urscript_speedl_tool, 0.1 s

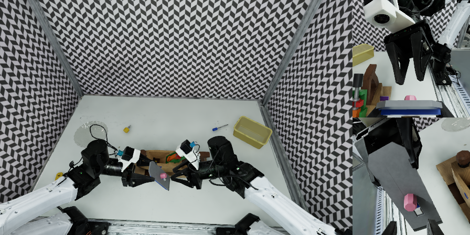R 3 610 263, -91 40 4, 23 43 87, 33. L -75 594 267, 99 10 -6, -5 -2 -100, 52. Camera 817, 1 76 65, 100 -1 0

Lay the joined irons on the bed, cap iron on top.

speedl(in_tool([-0.008, 0.015, -0.049, -0.07, -0.02, -0.05]), a=5) # right
rq_move(164) # right
speedl(in_tool([0.020, -0.010, 0.000, 0.05, -0.04, -0.03]), a=5) # left
rq_move(226) # left
